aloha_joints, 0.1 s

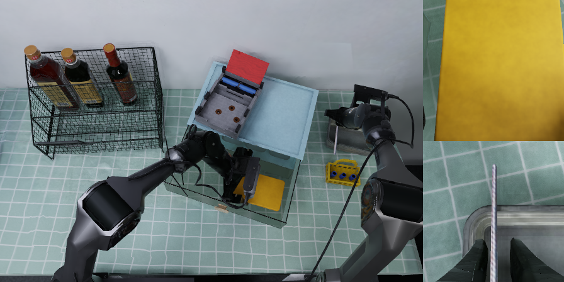R joints -15 112 -80 -1 33 1, 472 -409 102, 45 -11 -88, -24 -97 0, 16. L joints -44 120 -91 -42 55 85, 263 -109 103, -17 -55 -82, -96 28 1, 99. Camera -1 1 937, 43 -1 -90, 0 -100 1
[-0.764, 2.102, -1.583, -0.734, 0.964, 1.478, 0.99, -0.263, 1.946, -1.392, -0.016, 0.569, 0.018, 0.16]

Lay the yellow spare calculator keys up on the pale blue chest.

[-0.764, 2.102, -1.583, -0.734, 0.964, 1.478, 1.00, -0.263, 1.946, -1.392, -0.016, 0.569, 0.018, 0.18]
